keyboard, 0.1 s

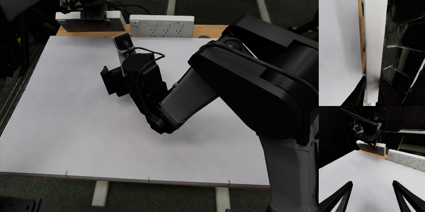R -113 454 457, -43 22 88, 90 -1 44, 91. L -206 452 673, -3 84 54, 3 -54 84, 29. Camera 552, -3 82 57, 100 4 0

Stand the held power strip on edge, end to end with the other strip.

L> d1 f3 x29
